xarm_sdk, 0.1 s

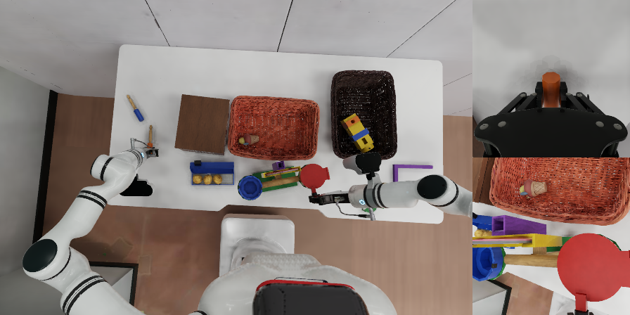R 228 -119 156, -12 49 -86, 20 -84 -50, 16. L 361 430 29, 25 7 -97, -3 100 6, 18. Camera 275 115 955, 8 1 -100, 5 -100 -1
right.set_servo_cartesian([228.3, -119.2, 156.0, -149.9, 0.0, 13.3])
right.set_gripper_position(231)
left.set_servo_cartesian([360.6, 430.4, 29.2, 176.4, 14.4, -179.4])
left.set_gripper_position(254)

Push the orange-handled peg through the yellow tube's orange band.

right.set_gripper_position(0)
left.set_servo_cartesian([361.1, 433.1, 59.0, 176.2, 14.5, -179.4])
left.set_gripper_position(0)
